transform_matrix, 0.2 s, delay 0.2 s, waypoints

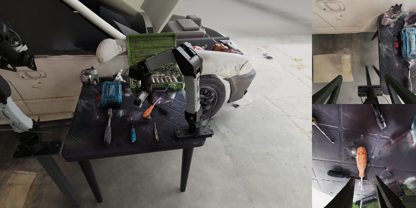R 210 -160 75, 1 1 -100, 57 82 1, 45. L 273 431 309, 43 -1 -90, -2 -100 0, 92. Camera -593 -101 730, 76 -11 -64, -14 -99 0
right matrix: -0.824 0.566 0.006 0.210 0.566 0.824 0.013 -0.160 0.002 0.014 -1.000 0.075; gripper: 0.045
left matrix: 0.902 -0.023 0.431 0.273 -0.020 -1.000 -0.012 0.431 0.431 0.002 -0.902 0.309; gripper: 0.092

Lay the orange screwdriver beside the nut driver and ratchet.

right matrix: -0.805 0.594 -0.012 0.208 0.594 0.805 -0.007 -0.169 0.006 -0.012 -1.000 0.063; gripper: 0.047
left matrix: 0.901 -0.023 0.432 0.273 -0.020 -1.000 -0.012 0.431 0.433 0.002 -0.902 0.310
